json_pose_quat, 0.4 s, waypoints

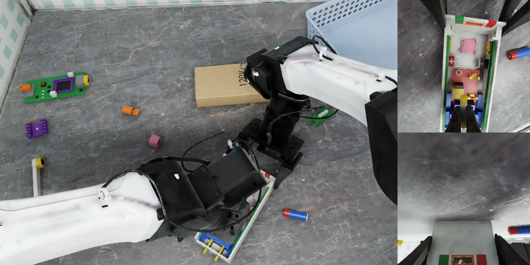R 275 -33 32, -47 26 -85, -49 -87 0, 72. L 182 28 71, 23 -21 -95, -42 -90 9, 7. Camera -1 5 713, 47 11 -88, 6 -99 -9
{"right": {"position": [0.275, -0.033, 0.032], "rotation": [0.070, -0.930, 0.241, 0.269], "gripper": 0.072}, "left": {"position": [0.182, 0.028, 0.071], "rotation": [0.077, 0.965, -0.208, 0.138], "gripper": 0.007}}

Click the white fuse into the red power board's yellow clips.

{"right": {"position": [0.275, -0.033, 0.028], "rotation": [0.067, -0.932, 0.243, 0.262], "gripper": 0.062}, "left": {"position": [0.184, 0.002, 0.069], "rotation": [0.101, 0.951, -0.244, 0.160], "gripper": 0.000}}
